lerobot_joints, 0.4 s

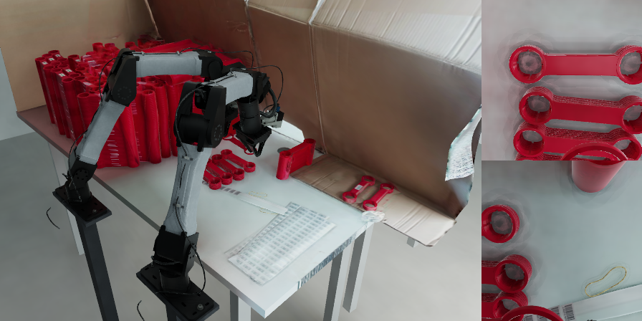R joints 22 119 109 -67 3 26, 423 -71 125, 22 4 -98, -7 -100 -5, 27. L joints -21 124 117 -73 -4 -21, 432 73 126, 18 0 -98, 0 -100 0, 6. Camera -376 -828 783, 59 61 -53, 71 -70 0
{"right_j1.pos": 21.6, "right_j2.pos": 119.0, "right_j3.pos": 109.0, "right_j4.pos": -67.5, "right_j5.pos": 2.5, "right_j6.pos": 25.7, "right_grip.pos": 29, "left_j1.pos": -21.3, "left_j2.pos": 124.0, "left_j3.pos": 117.1, "left_j4.pos": -73.4, "left_j5.pos": -4.0, "left_j6.pos": -21.1, "left_grip.pos": 7}

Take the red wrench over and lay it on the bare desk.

{"right_j1.pos": 21.7, "right_j2.pos": 119.1, "right_j3.pos": 109.1, "right_j4.pos": -67.5, "right_j5.pos": 2.5, "right_j6.pos": 25.8, "right_grip.pos": 0, "left_j1.pos": -21.4, "left_j2.pos": 124.2, "left_j3.pos": 117.2, "left_j4.pos": -73.5, "left_j5.pos": -4.0, "left_j6.pos": -21.2, "left_grip.pos": 1}
